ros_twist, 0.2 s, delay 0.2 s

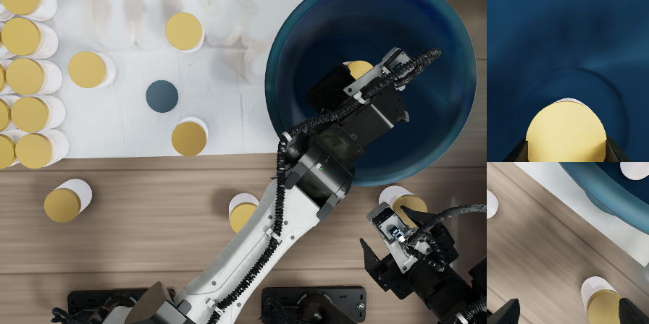R 204 -256 171, 34 28 -90, 64 -77 1, 74. L 420 -217 108, 42 -40 -82, -69 -73 0, 54. Camera 431 -17 855, -18 -3 -98, 0 -100 3

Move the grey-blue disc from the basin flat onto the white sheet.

right_twist: {linear: {x: 0.000, y: 0.000, z: 0.000}, angular: {x: 0.00, y: 0.00, z: 0.00}}
right_gripper: {position: 0.074}
left_twist: {linear: {x: 0.001, y: -0.001, z: 0.006}, angular: {x: 0.01, y: -0.03, z: 0.01}}
left_gripper: {position: 0.042}
